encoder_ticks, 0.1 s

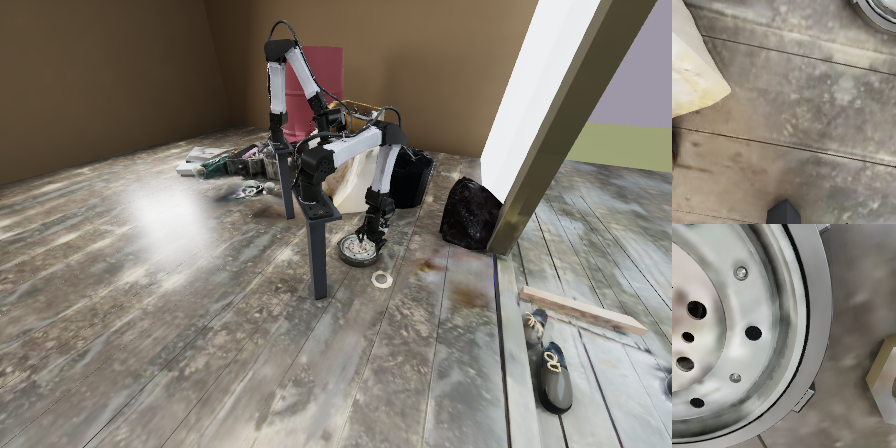R joints 19 170 70 7 1 -3, 271 -214 111, -4 -1 -100, 38 -93 0, 91. L joints -34 96 35 -17 1 1, 221 159 399, 17 -12 -98, -58 -81 0, 40. Camera -146 -899 789, 29 76 -58, 94 -35 0
2263,3984,2849,2128,2056,2011,91,1657,3145,2443,1854,2057,2064,40

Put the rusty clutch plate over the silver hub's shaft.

2179,3957,2820,2150,2058,1979,91,1657,3145,2443,1854,2057,2064,40
